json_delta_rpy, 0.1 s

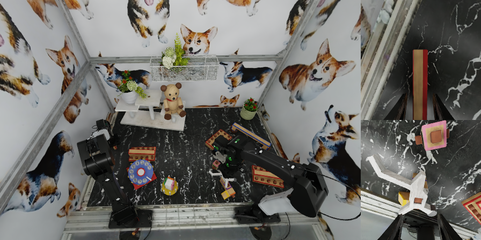R 168 -178 117, -6 -6 -100, 54 -84 2, 47. L 424 492 26, 36 15 -92, 39 -92 0, 34. Camera -130 71 884, 65 -2 -76, -3 -100 0

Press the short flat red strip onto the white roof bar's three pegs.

{"left": {"grip": 0.32}}
